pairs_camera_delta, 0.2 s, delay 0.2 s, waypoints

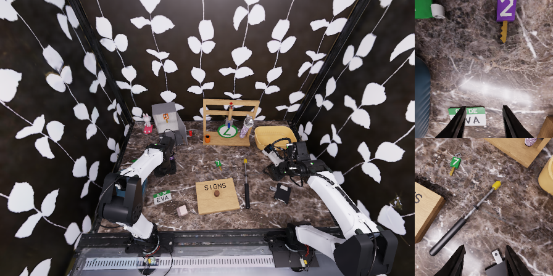R 286 145 800, -34 18 92, 81 -44 39, 47. L -209 184 878, -11 54 84, 96 -15 22, 45. Camera 873, 1 -64 -77

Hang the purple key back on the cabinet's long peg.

R: position x=+0 y=+0 z=+0 rotation rx=+0.4 ry=-0.4 rz=-0.4 grip=+1 | L: position x=-6 y=-86 z=+99 rotation rx=+3.9 ry=+2.3 rz=-0.6 grip=+1
